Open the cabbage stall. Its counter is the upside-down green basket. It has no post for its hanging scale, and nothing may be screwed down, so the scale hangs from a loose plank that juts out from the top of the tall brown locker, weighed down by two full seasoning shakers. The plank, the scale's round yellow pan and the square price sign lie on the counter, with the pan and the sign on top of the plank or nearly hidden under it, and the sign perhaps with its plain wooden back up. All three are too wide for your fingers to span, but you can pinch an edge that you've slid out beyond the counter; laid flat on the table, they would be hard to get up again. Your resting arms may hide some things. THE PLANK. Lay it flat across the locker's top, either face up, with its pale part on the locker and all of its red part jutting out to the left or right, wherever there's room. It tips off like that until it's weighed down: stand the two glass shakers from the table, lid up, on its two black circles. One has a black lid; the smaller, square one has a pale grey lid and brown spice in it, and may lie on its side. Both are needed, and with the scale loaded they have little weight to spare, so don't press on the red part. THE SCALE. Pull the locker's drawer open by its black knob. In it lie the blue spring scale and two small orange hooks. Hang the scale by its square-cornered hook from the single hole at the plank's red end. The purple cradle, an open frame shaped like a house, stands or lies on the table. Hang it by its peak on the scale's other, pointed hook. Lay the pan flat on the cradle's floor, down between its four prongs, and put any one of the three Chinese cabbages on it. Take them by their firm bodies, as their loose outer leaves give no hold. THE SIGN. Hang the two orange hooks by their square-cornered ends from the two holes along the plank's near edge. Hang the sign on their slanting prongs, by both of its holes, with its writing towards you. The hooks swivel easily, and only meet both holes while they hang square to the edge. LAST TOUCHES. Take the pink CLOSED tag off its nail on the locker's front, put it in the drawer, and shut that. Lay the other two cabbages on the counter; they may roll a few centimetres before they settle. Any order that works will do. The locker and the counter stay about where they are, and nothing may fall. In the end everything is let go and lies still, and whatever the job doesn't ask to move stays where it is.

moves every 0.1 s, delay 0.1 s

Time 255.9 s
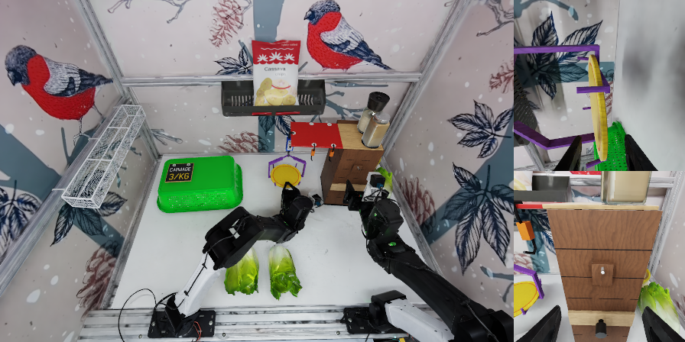C549 R583659374507507600600500493079 L526697396493518598498598482039

L501484462500500493500
L495473465500502489500
L479467484498500485500
L468469500497498483500
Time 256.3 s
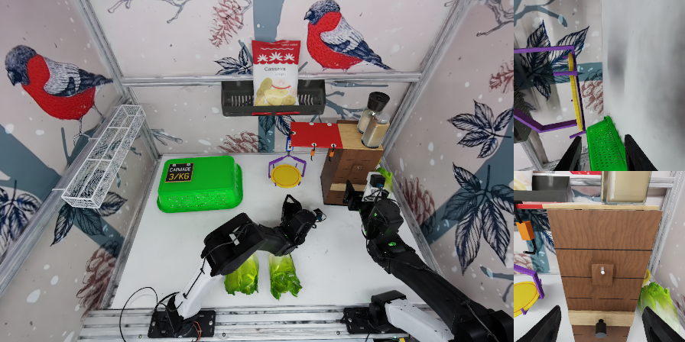C549 R583659374507507600600500493079 L525698384497521598499598479039

L464477512495498483500
L460486516493497485500
L462489516492497486500
L464489514491497485500
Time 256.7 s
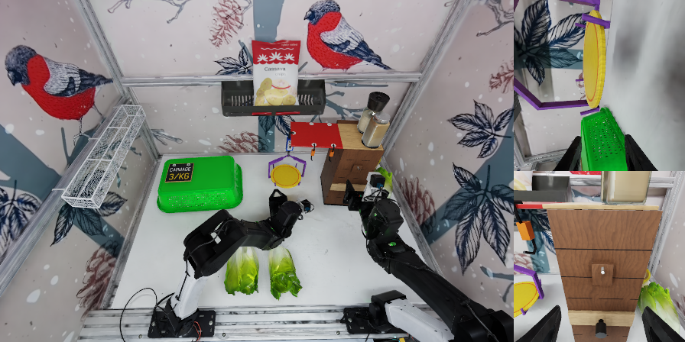C549 R583659374507507600600500493079 L511695389495527596513596474039

L476487509494498487500
L475487508494498487500
L472488508493497487500
L466488510492496486500
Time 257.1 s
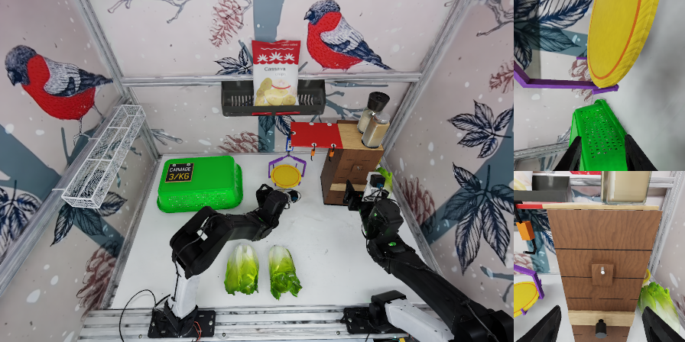C549 R583659374507507600600500493079 L502694394494535594525591468039

L471486509494496488500
L472486509494495487500
L472488509494495486500
L468486512493494484500
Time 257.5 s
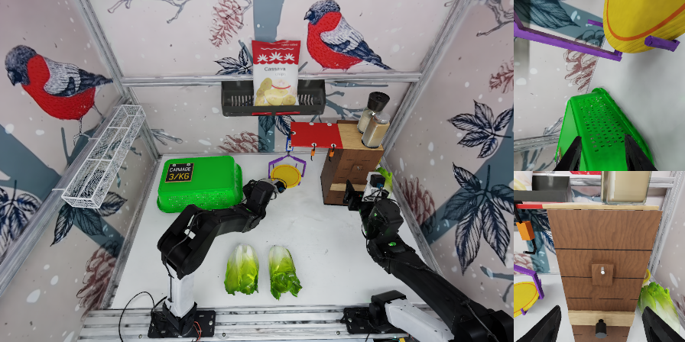C549 R583659374507507600600500493079 L488694399491543590538585463039

L475482510496495487500
L476477512497494486500
L477474513497493484500
L473473516497492483500
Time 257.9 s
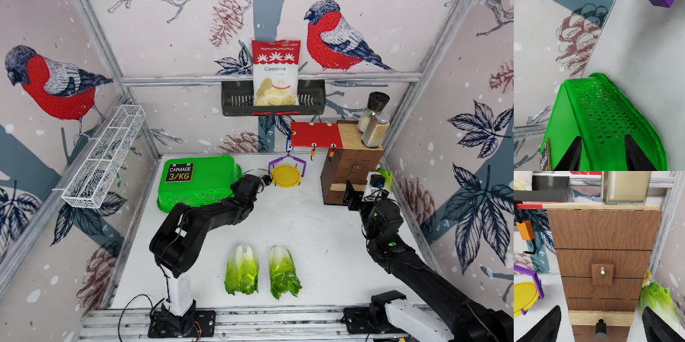C549 R583659374507507600600500493079 L479695402489550586548578461039

L465472518497490482500
L464474517496490481500
L469476514496491482500
L469476514496491482500
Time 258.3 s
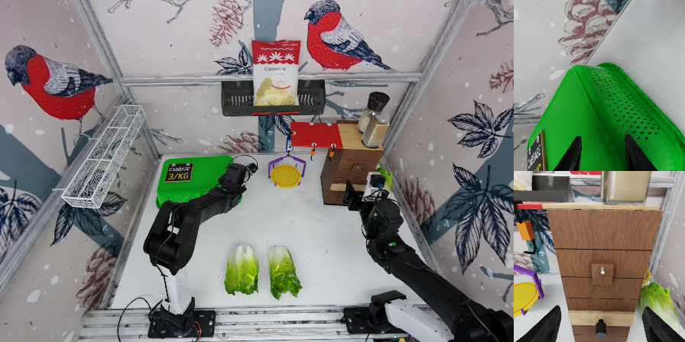C549 R583659374507507600600500493079 L467691409488555582564568464039

L466479514495490482500
L469482513495490483500
L470486513495490483500
L470493513494490482500
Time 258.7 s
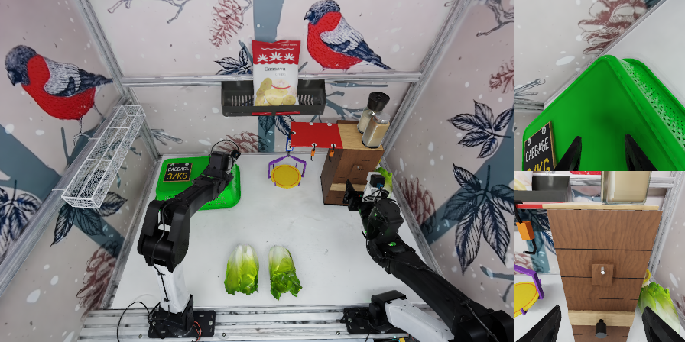C549 R583659374507507600600500493079 L453685415486559580578556472039

L473499511493492484500
L471500511492491483500
L470497512492490482500
L475495511494491483500
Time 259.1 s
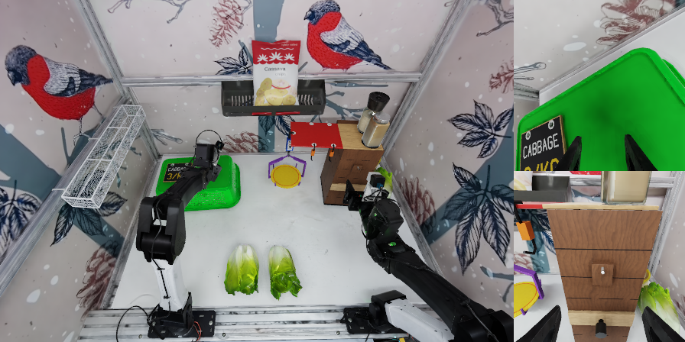C549 R583659374507507600600500493079 L442686420487566574588542478039

L473495511494491482500
L472497510493490481500
L476497509493491483500
L474496509493491483500
